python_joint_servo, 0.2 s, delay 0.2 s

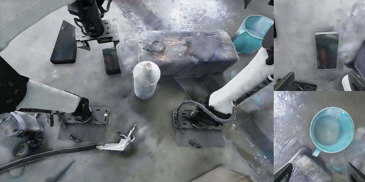R joints -22 106 106 -74 11 12, 362 -410 200, 18 -27 -94, -59 -80 12, 94. L joints -19 82 68 -72 -4 -31, 244 157 132, 9 4 -100, 22 -98 -2, 93. Camera -78 4 547, 33 3 -94, 4 -100 -1
right.servo_j([-0.386, 1.851, 1.850, -1.291, 0.187, 0.208])
right.gripper.move(0.094)
left.servo_j([-0.329, 1.436, 1.184, -1.250, -0.062, -0.545])
left.gripper.move(0.093)

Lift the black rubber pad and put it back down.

left.servo_j([-0.418, 1.409, 1.078, -1.132, -0.101, -0.699])
left.gripper.move(0.094)
